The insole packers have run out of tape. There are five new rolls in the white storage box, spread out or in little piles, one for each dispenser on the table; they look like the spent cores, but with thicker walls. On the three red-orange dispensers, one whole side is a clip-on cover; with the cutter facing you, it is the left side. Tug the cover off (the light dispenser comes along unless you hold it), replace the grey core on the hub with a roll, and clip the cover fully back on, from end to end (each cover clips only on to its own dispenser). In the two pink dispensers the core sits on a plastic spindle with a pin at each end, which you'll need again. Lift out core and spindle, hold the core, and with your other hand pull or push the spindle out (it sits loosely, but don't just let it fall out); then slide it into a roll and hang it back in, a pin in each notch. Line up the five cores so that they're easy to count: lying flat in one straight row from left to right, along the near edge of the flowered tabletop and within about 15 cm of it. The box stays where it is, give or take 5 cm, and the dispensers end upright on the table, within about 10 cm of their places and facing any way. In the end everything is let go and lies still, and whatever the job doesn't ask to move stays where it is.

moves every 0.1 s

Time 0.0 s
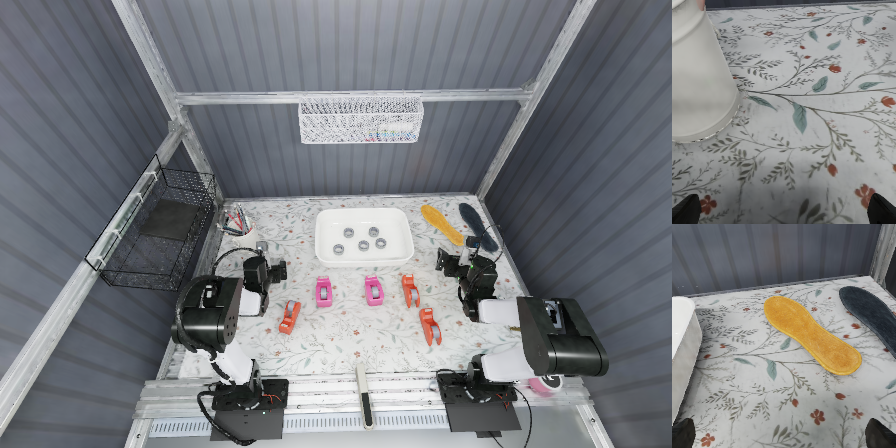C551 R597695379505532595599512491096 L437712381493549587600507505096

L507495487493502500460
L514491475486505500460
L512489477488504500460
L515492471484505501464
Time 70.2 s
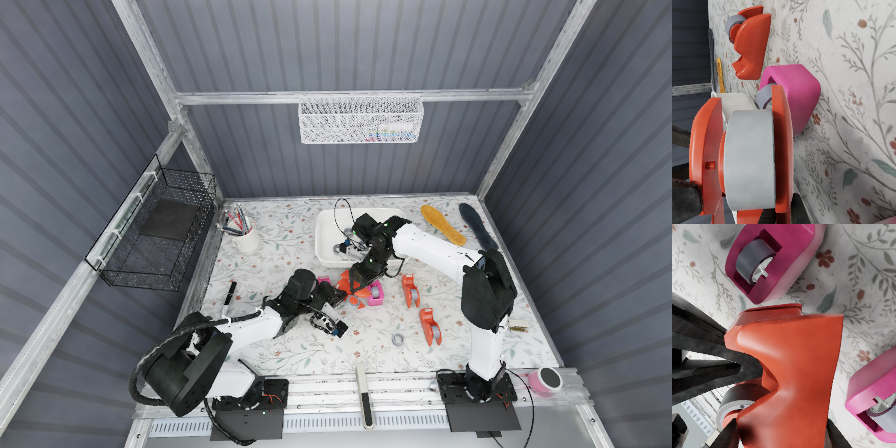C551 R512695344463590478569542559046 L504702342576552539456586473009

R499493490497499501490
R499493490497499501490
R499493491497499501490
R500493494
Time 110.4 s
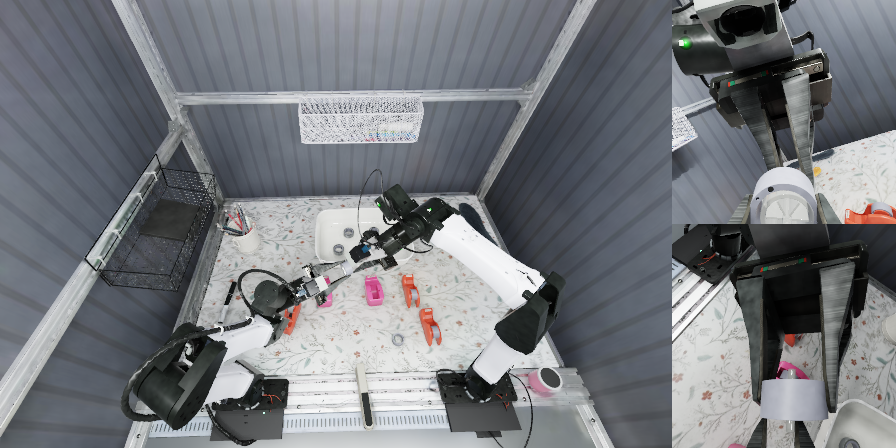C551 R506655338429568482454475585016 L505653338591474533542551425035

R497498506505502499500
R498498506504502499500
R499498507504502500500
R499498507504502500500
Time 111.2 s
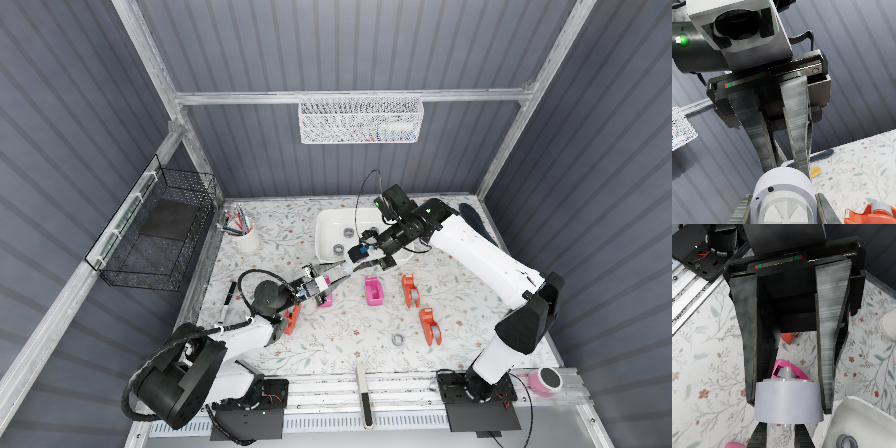C551 R506655339429569484455474585016 L505653338591474533542551425035

R499497503
R499497502
R500497501
R500497501
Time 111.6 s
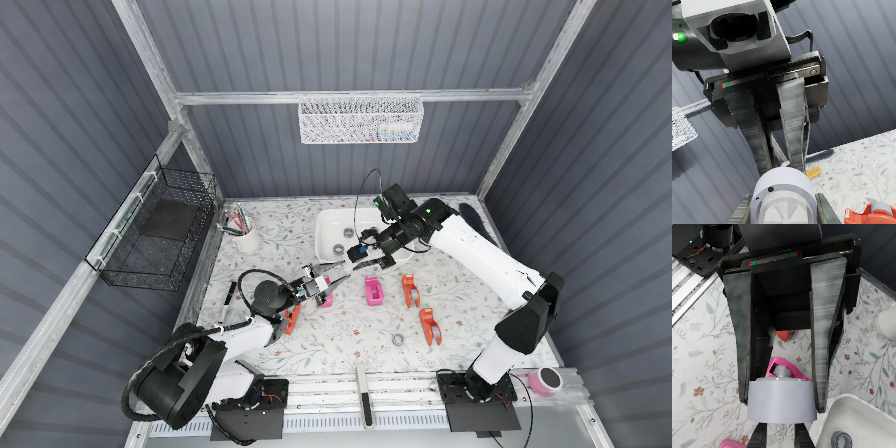C551 R505655340429570486456472585016 L505653338591474533542551425035

R501498500
R501498500
hold
hold
R501499499499500500495
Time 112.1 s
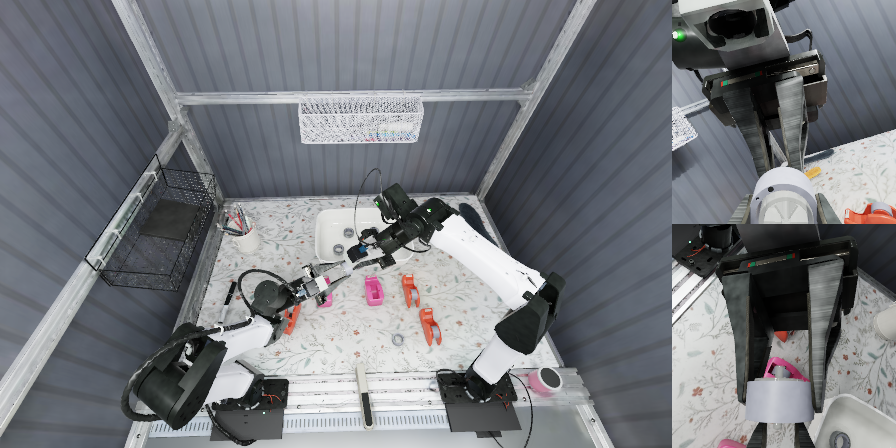C551 R505654340429569486456471585015 L505653338591474533542551425035

R501499499499500500495
R501499499499500500495
R501500499499500500495
R501501499499500500495
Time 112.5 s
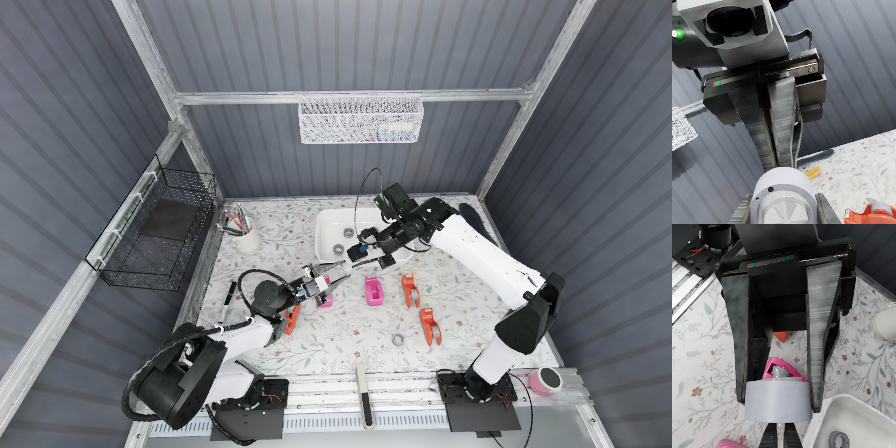C551 R505654340429569487456471585005 L505653338591474533542551425035

R501501499499500500495
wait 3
R500501498499500500507
R500501498
R503500500
R505500502
R506500502
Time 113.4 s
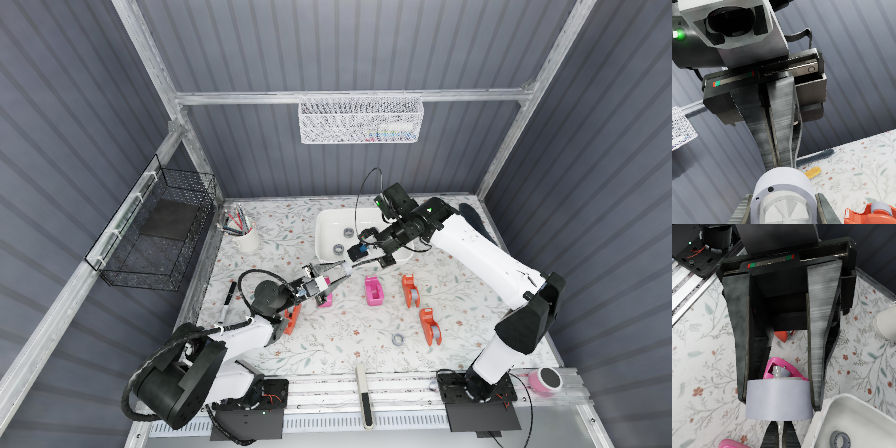C551 R506654340429569486456472585004 L505653338591474533542551425035

R507500503
R507499503
R507499503
R507498503
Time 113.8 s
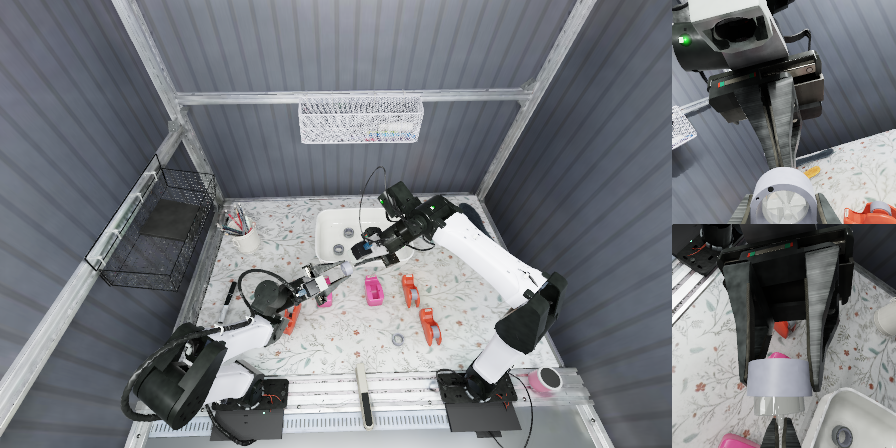C551 R508654341429569486457473586004 L505653338591474533542551425035

R507498503
R507497504
R507497504
R506497504
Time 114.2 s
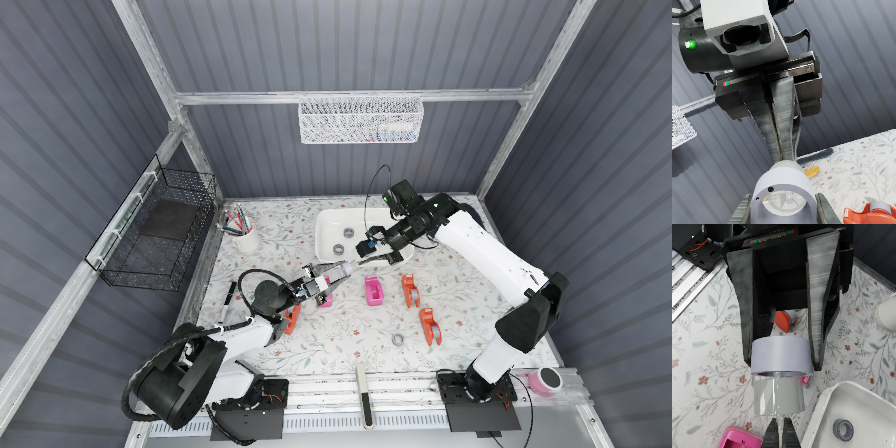C551 R511654342430570486457473586004 L505653338591475533542551425035

R506497504
R506497504
R505497504
R503497503
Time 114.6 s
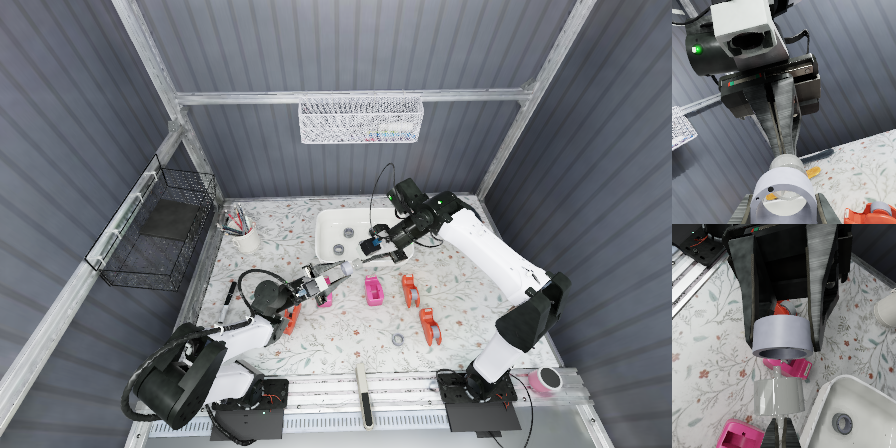C551 R513654343430570487457473586004 L505653338591474533542551425035

R500498502
R498498501
R498498501
R498498501
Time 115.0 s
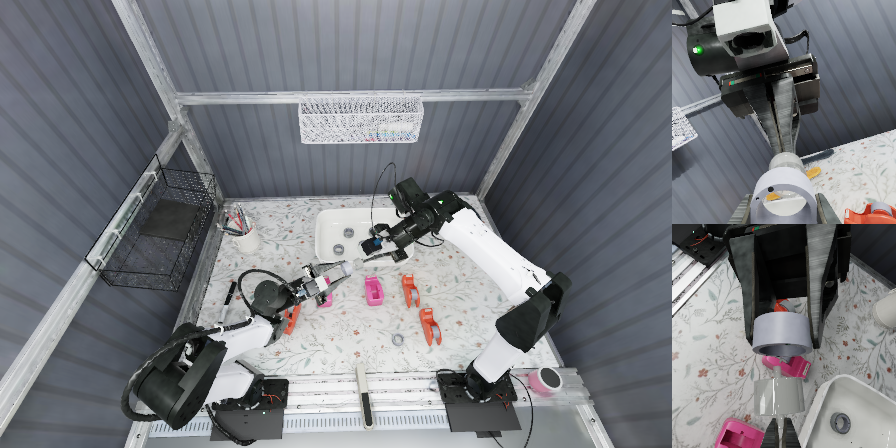C551 R513654343429570486456472586004 L505653338591474533542551425035

R498498501
R498499502
R499501502
R499502502
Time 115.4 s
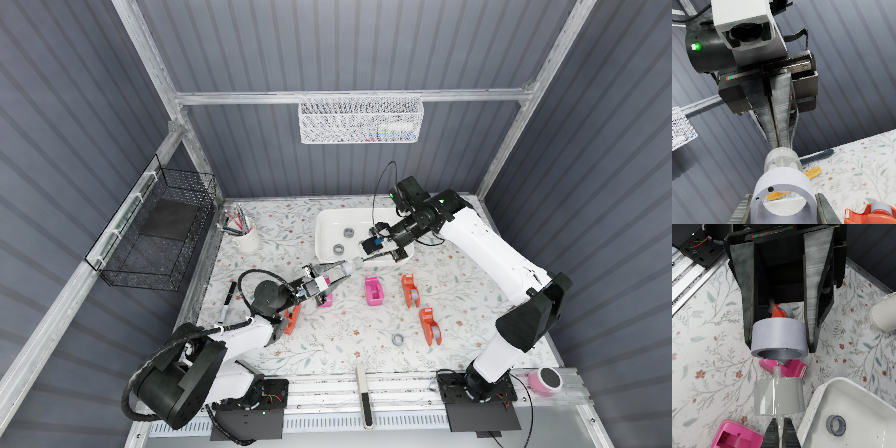C551 R513653344429569486456471585004 L505653338591474533542551425035

R499503501
R499503501
hold
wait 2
R511501491 L491500495499500500507
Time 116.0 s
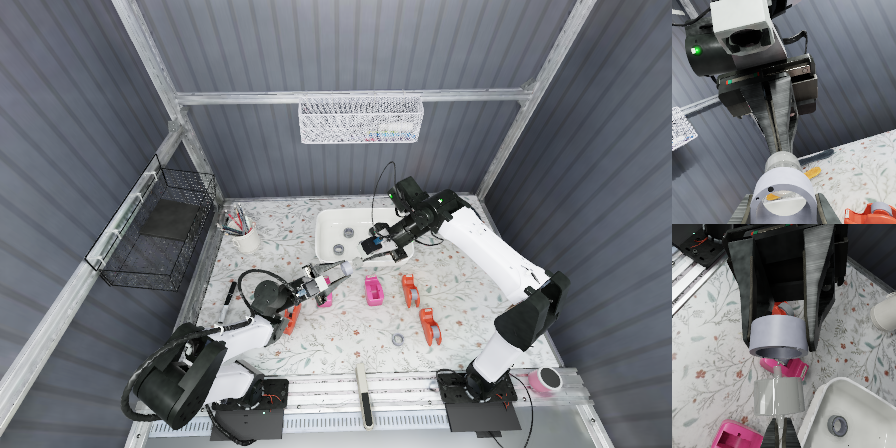C551 R513653344429569486456471585004 L505653338591474533542551425035

R521501483 L483500490
R529501476 L478502484490500501500
R532495472 L479509480480501504500
R522492478 L483517480472502506500
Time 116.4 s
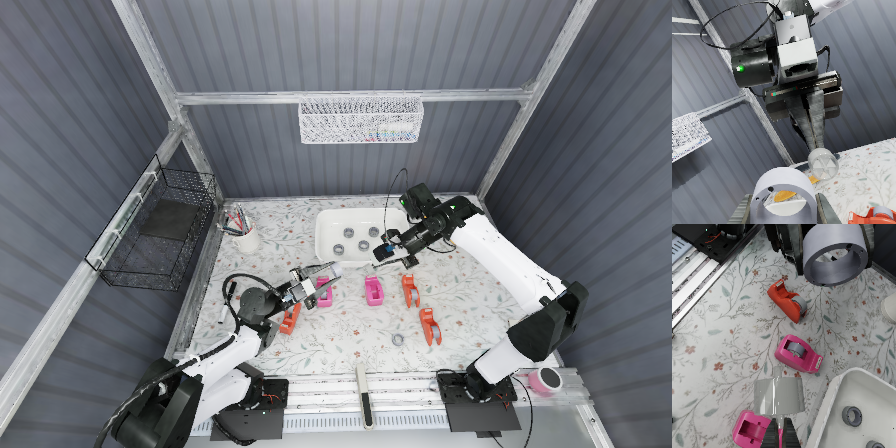C551 R520654339429569486456473586004 L498646333589471536546550426035

R512495485 L487528485466502508500
R504499492 L491545491460501510500
R502502494 L493550493458500511500
R502501495 L494551492459499512500
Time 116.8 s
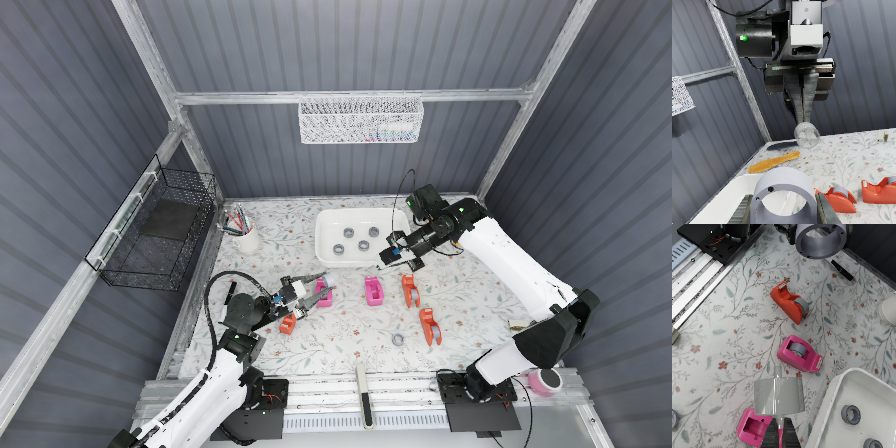C551 R522653337429569487456471585004 L494650327590485541543531416035

R502502495 L494548492461498512500
R502501496 L494547491463497512500
R502499497 L494548490464496512500
R501496498 L494547488466495512500
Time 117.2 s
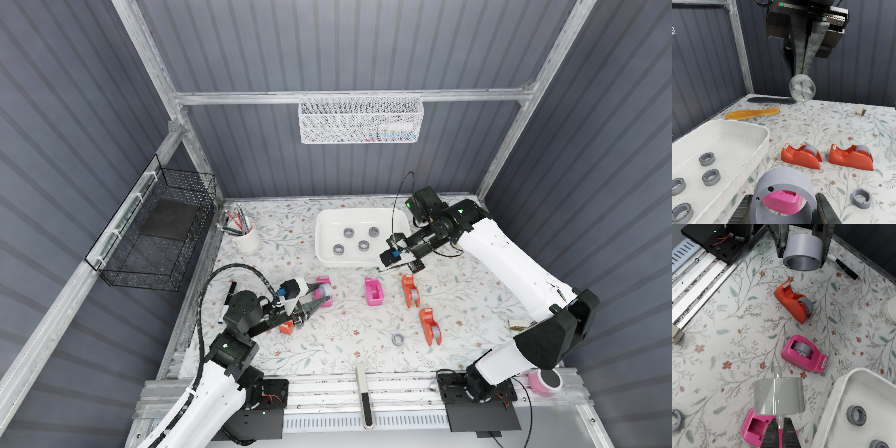C551 R522654336429569486456472585004 L492660325589508546545509411035

R501497498 L494544487467495513500
L494543487469494514500
L493542487471494514500
L493543487472493515500
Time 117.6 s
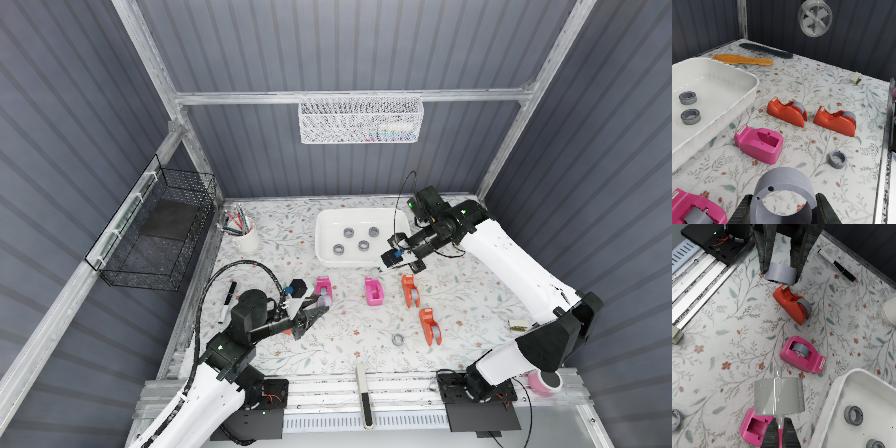C551 R523653336429569486456471585004 L490671322584531545550490414035

L492543488473492516500
L492542488474492517500
L492540489476491518500
L492539490478490519500
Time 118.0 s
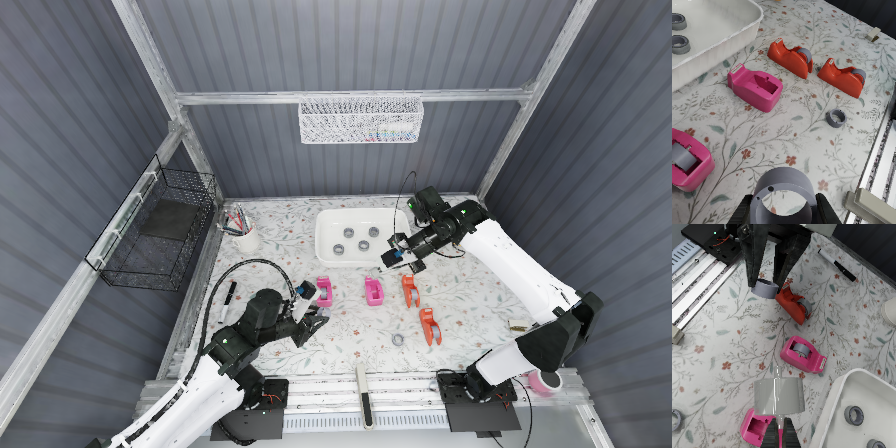C551 R523653336429569486456471585004 L490682318574554539558479421035

L492539490479490520500
L491538491482489521500
L490537492483489521500
L490536493485488522500
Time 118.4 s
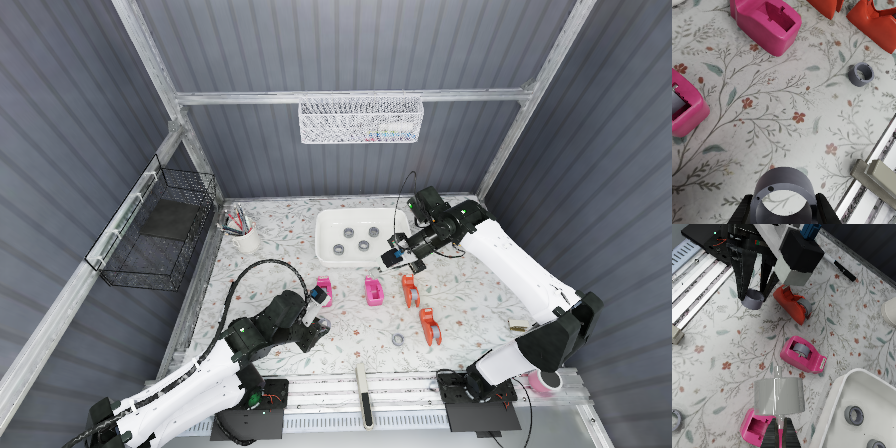C551 R523653336429569486456471585004 L489694315557576532568479429035

L490535494487488522500
L490535494489489523500
L490535495490489523500
L490535497492489524500
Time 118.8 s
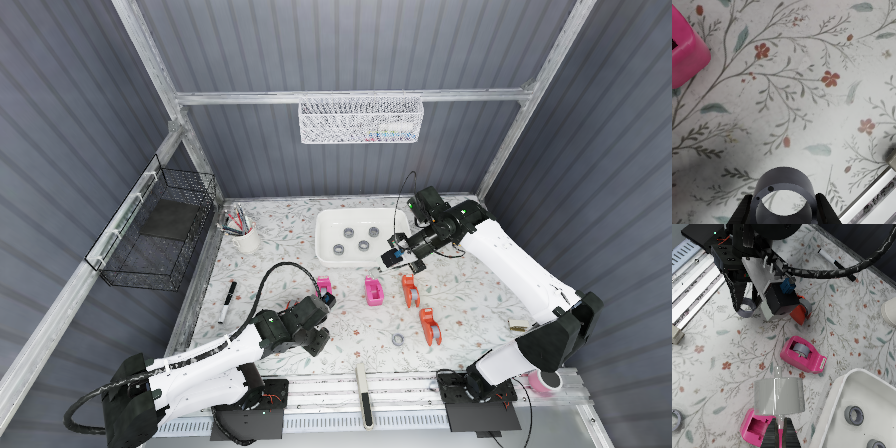C551 R523653336429569486456471585004 L487706313534591525577488437035

L491531498494490522500
L492523498496492517500
L492519499498494511500
L493516499499496507500
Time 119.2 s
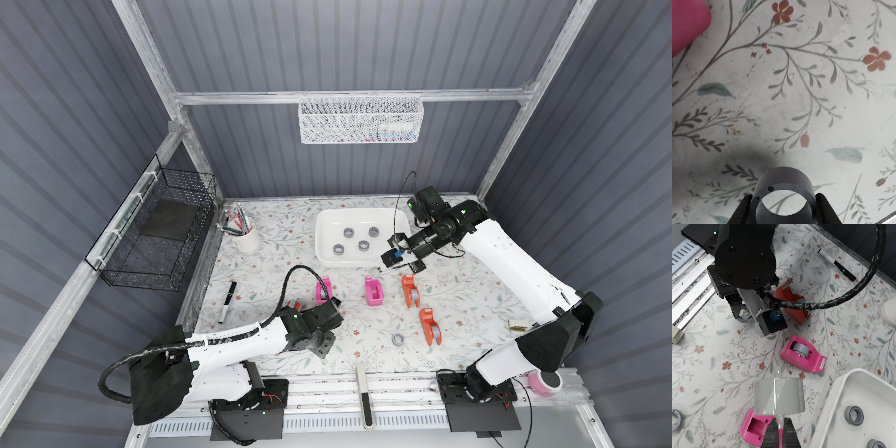C551 R523653336429569486456471585004 L486714313517596522582499443035

L494513499499497504500
L494515497499498503500
L493516496499499503500
L491518495498499504500
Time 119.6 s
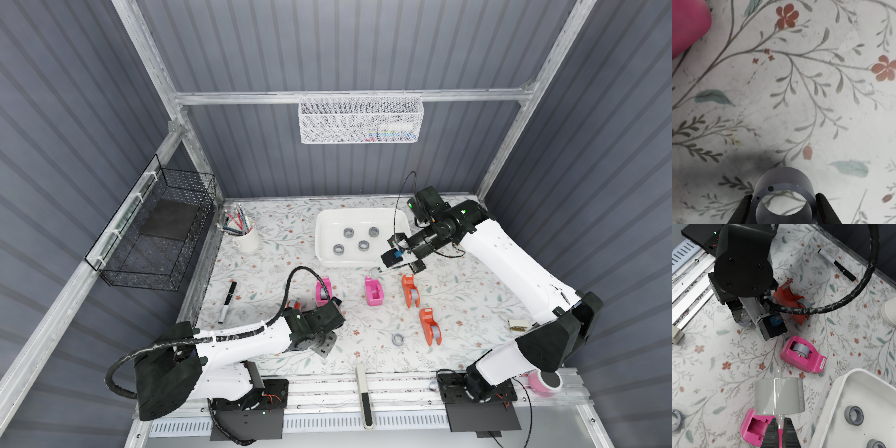C551 R523653336429569486456471585004 L487716313517596524583499444035

L491518494498499504500
L492514495498500503500
L491513494498500503500
L491512494498500503500
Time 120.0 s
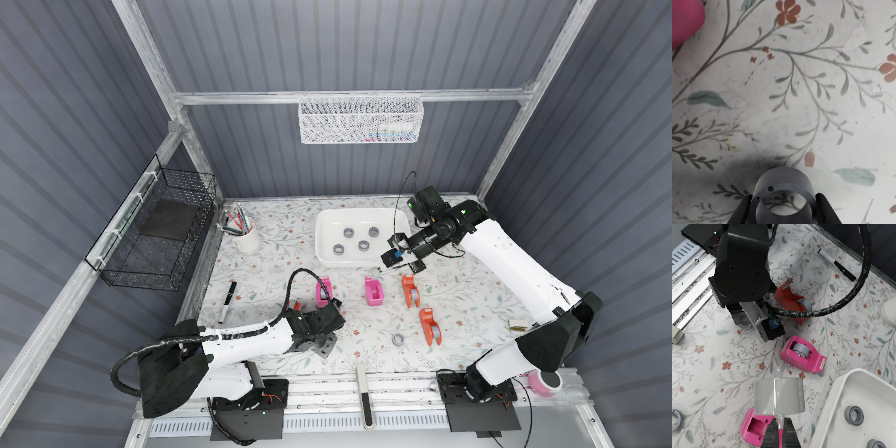C551 R523653336429569486456471585004 L487718314517596524583499444035

L491513494498500504500
L490514494498500504500
L490512494498500504500
L490511493498500504500
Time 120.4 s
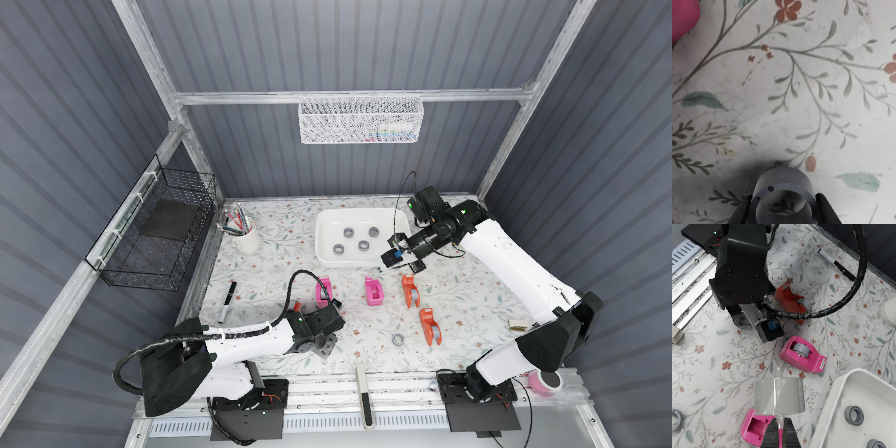C551 R523653336429569486456471585004 L488720314517596524583499444035

L490509494498500504500
L490509493497500505500
L489509493497500505500
L489509493497500505500
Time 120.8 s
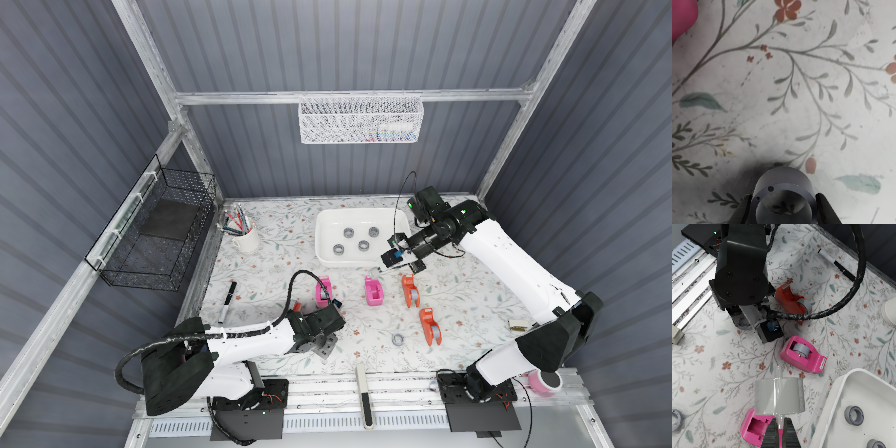C551 R523653336429569486456471585004 L487720314517596524583499444035

L490507494498500504500
L492505495498500503500
L495503497
L497502498
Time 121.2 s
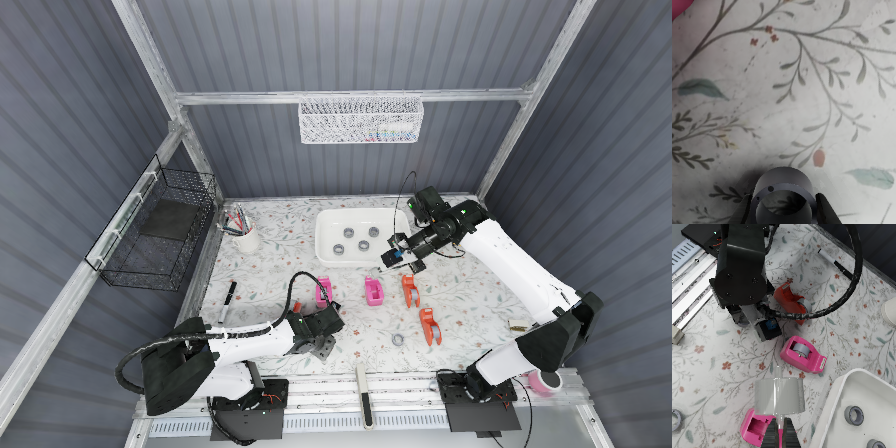C551 R523653336429569486456471585004 L486721313515596523583500444035

L497501498
L497501498
L497501498
L498501499
L498501499
L498501499
L499501499
L499501499
L499501499
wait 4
L499501499500500501514
L499501499500500501511
L500499500500500500506
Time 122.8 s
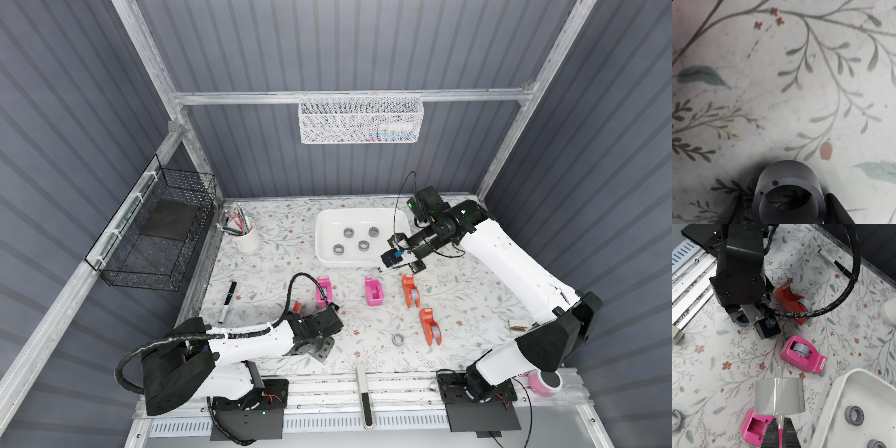C551 R523653336429569486456471585004 L484722312513597522583501444046

L504497502
L504497503
L504497503
L504487503
L504477503
L505467504
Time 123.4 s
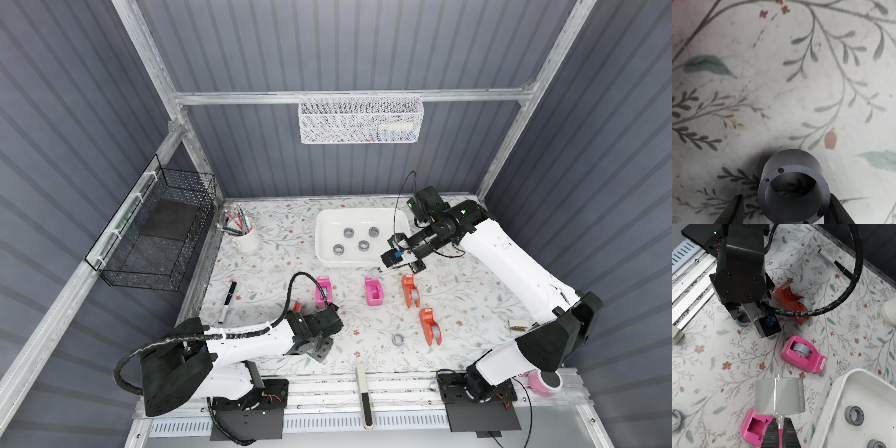C551 R523653336429569486456471585004 L483720311511597520583502444046

L506461506502499497500
L507454518502496497500
L505449529501492499500
L506454538501491499500
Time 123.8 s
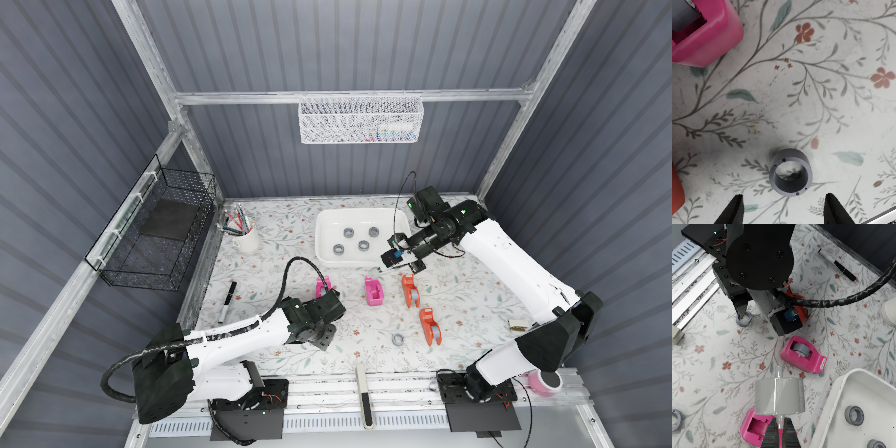C551 R523653336429569486456471585004 L486706318513596523586501449046

L505464539500492500500
L503476535499495501500
L504481536499496501500
L508481540500496499500
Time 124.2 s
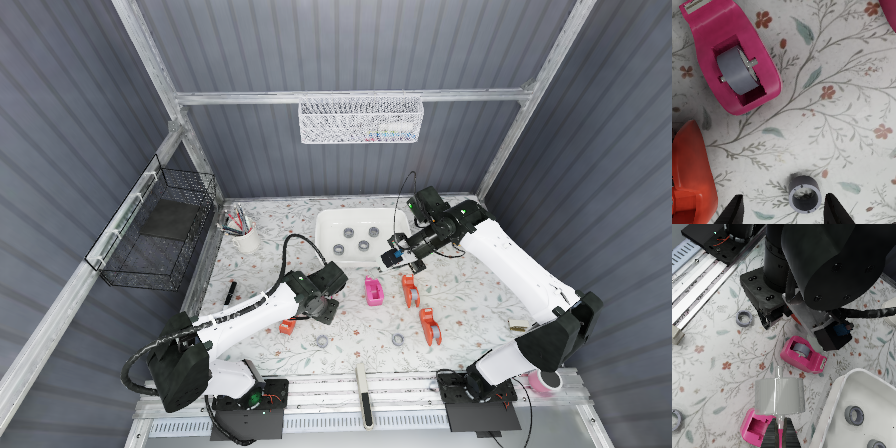C551 R523653336429569486456471585004 L487699330509597524591502458046

L510482542501496498500
L511484544501496498500
L511486545501497498500
L511487545501497498500
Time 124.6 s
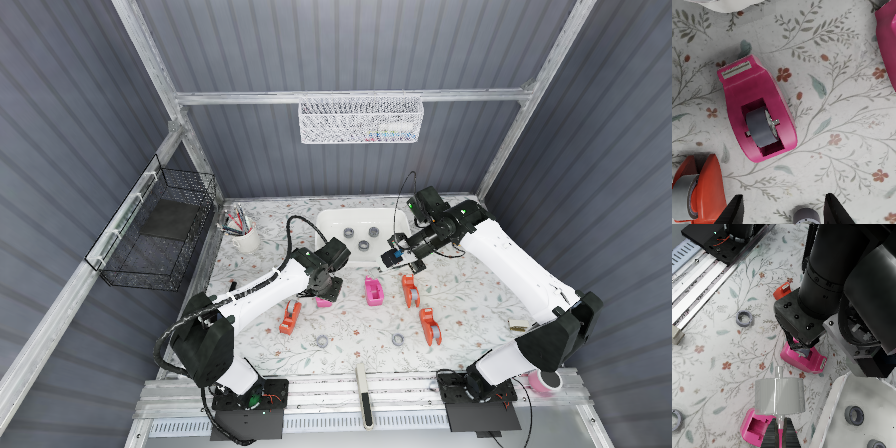C551 R523653336429569486456471585004 L490695343507597524594502465046

L510490546502496498500
L510491546502496498500
L510492546502496498500
L510494547501496498500
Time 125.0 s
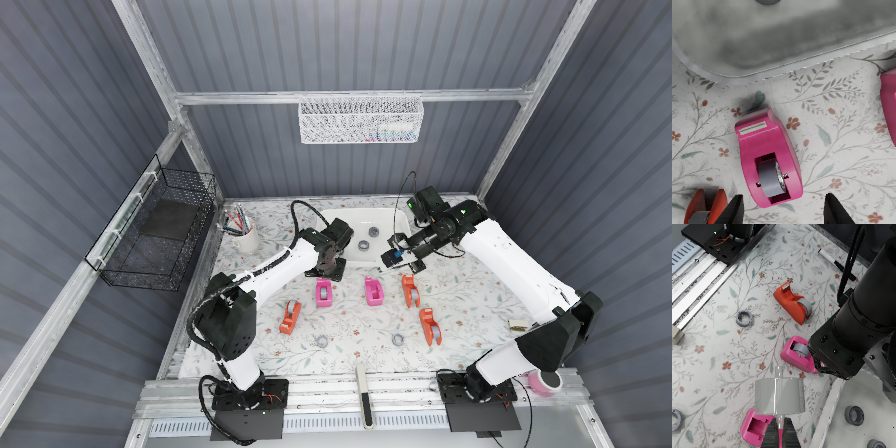C551 R523653336429569486456471585004 L492694358505597525596502471046

L509496548501496498500
L509497547501496498500
L508500546501496498500
L508502545501496498500
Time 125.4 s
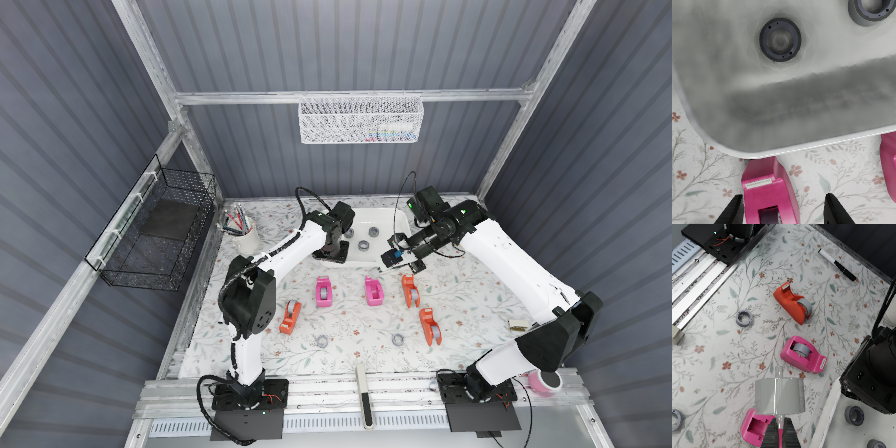C551 R523653336429569486456471585004 L495695372504597525597502477046

L508504545501495499500
L508510544501495499500
L507514543501495499500
L504516537501495499500
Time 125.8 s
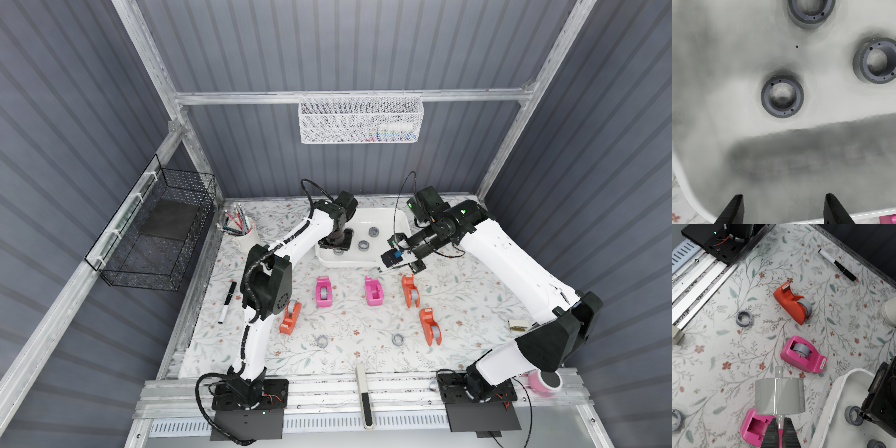C551 R523653336429569486456471585004 L498699385503597525598502482046

L503518532501495499500
L502517527502495499500
L502515523502496499500
L502513522503496498500
